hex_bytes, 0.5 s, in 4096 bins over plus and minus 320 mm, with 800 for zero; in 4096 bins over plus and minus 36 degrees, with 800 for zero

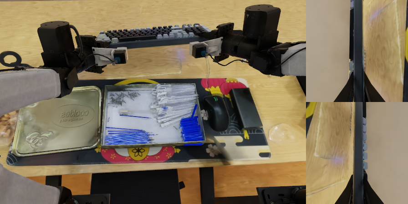R 162 434 461, -60 44 67, -9 -87 49, 19. L -131 440 427, 43 41 80, 8 87 -49, 18. Camera 575, 2 88 47, 100 -2 0

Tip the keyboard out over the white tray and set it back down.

75A7128D88207F7806F3477A8CB8E38287F6813F2F
